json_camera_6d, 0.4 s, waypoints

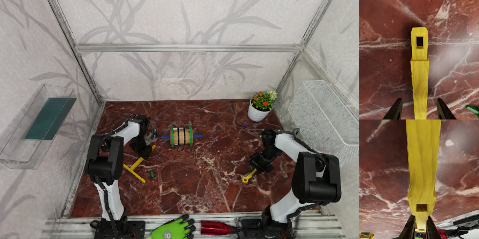R 344 256 870, -28 75 60, 59 63 -51, 13. L -188 186 959, 1 66 75, 79 46 -41, 44. Camera 885, 1 -63 -78
{"right": {"position": [0.344, 0.256, 0.870], "rotation": [0.758, -0.213, 0.617, 0.588, 0.631, -0.506], "gripper": 0.013}, "left": {"position": [-0.188, 0.186, 0.959], "rotation": [0.613, -0.598, 0.516, 0.790, 0.456, -0.409], "gripper": 0.044}}

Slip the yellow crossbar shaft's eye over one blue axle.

{"right": {"position": [0.303, 0.257, 0.853], "rotation": [0.513, -0.446, 0.733, 0.842, 0.429, -0.328], "gripper": 0.000}, "left": {"position": [-0.188, 0.192, 0.962], "rotation": [0.612, -0.593, 0.523, 0.791, 0.457, -0.407], "gripper": 0.000}}
